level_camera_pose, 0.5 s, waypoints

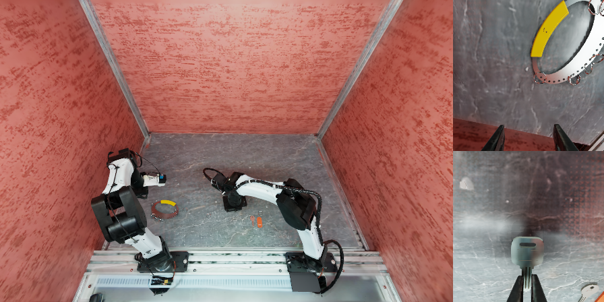R 51 865 340, 5 100 -4, 99 -5 16, 6. L -371 783 385, 0 100 -1, 29 -1 -96, 45. Camera 895, 1 78 63, 100 -1 0
R513716335505600496599495516006 L407696346500600499529499404045

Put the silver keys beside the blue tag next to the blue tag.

R526712350501600499598499519000
